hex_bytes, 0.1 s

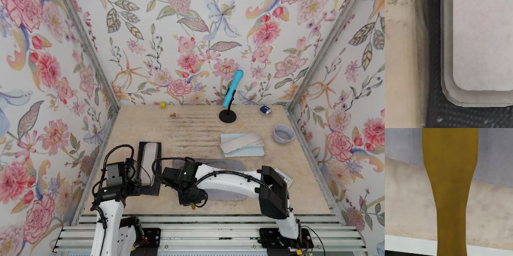R -5 780 247, 3 100 -2, 98 -3 19, 17. L -260 770 315, -1 87 50, 100 0 2, 39. Camera 863, 0 77 64, 100 1 0

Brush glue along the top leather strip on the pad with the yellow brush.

7F188A8107F58097FADD0800800800800800800932
